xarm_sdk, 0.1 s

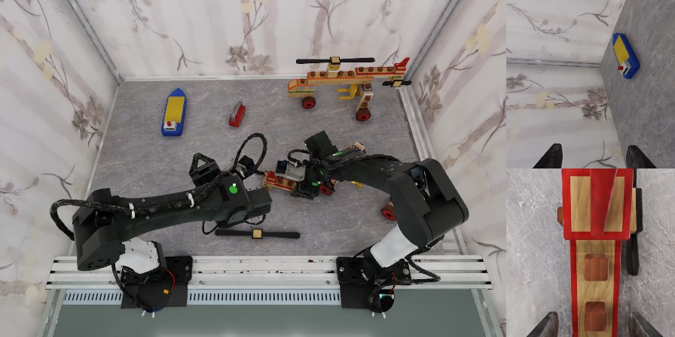R 256 -100 29, 9 47 -88, 98 -18 0, 57. L 229 159 230, 87 43 -25, -17 -22 -96, 49. Camera -127 9 879, 47 2 -88, 1 -100 -2
right.set_servo_cartesian([255.7, -100.0, 29.4, 179.7, -28.8, 79.7])
right.set_gripper_position(501)
left.set_servo_cartesian([229.0, 159.2, 230.4, -104.6, -6.7, -61.6])
left.set_gripper_position(432)

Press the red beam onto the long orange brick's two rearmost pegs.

right.set_gripper_position(472)
left.set_servo_cartesian([229.0, 159.3, 230.4, -104.5, -6.7, -61.6])
left.set_gripper_position(433)
